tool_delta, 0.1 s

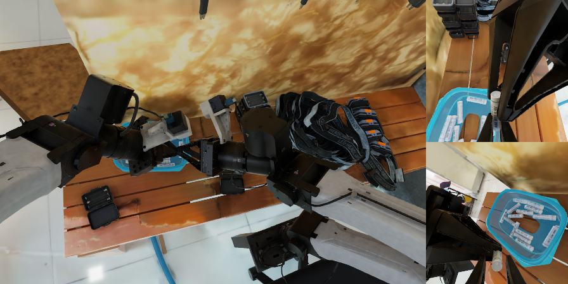R 17 480 181, -84 48 24, 54 69 48, 25. L -11 493 181, 72 67 16, 25 -3 -97, 9. Camera 615, 15 91 39, 99 -16 0

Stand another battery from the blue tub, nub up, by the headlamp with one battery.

R505502499498502500501 L498500501500499500495
